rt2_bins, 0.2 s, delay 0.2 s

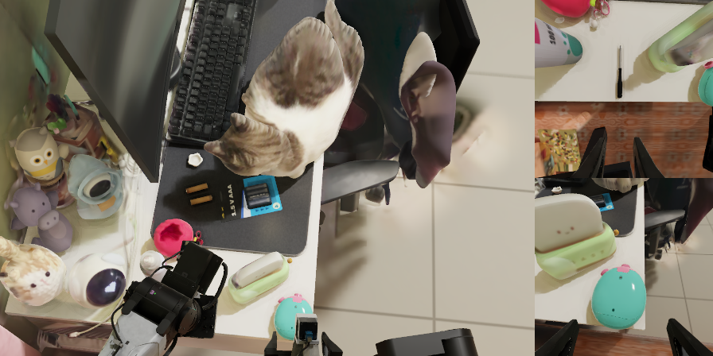R 132 -57 52, 84 -6 -55, -11 -99 -7, 83. L 175 121 117, 19 -7 -98, -20 -98 3, 27. Camera -115 27 1219, 43 -5 -90, -11 -99 0

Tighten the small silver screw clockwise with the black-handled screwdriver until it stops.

0 128 128 128 127 128 128 29 128 128 128 128 128 128 179
